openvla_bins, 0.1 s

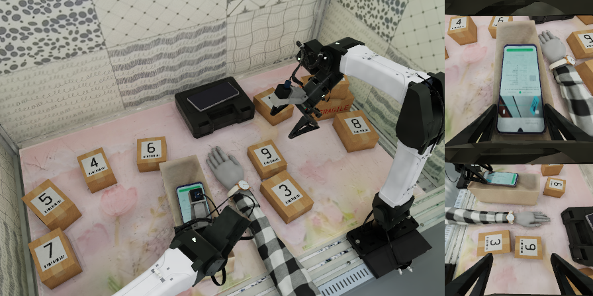R 166 -68 943, -62 68 38, -42 -70 57, 91. L -56 193 846, -20 -9 98, 96 -20 18, 75. Camera 909, 0 -62 -78

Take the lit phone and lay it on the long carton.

128 128 128 128 128 128 255 128 128 128 128 129 128 254
